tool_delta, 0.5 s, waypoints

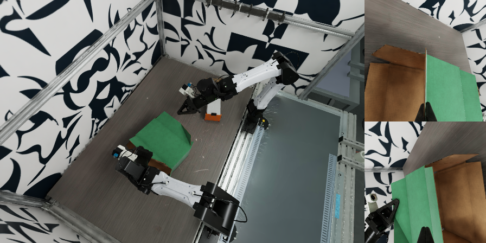R -9 741 478, -84 50 -22, 43 85 30, 0. L -182 769 305, -19 51 84, 47 -71 53, 3. Camera 944, 0 87 50, 100 0 0

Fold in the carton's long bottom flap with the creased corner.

R482501528494499501500 L500500500500500500497
